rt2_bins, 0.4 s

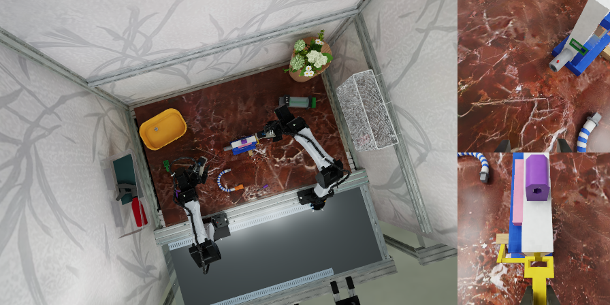R 381 -89 158, 0 64 -77, 100 3 2, 10. L 318 236 142, 49 -56 -67, -69 -72 10, 35. Camera 285 116 1378, 5 -1 -100, -27 -96 0

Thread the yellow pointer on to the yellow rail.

0 128 128 125 128 132 128 244 128 128 128 128 128 128 156
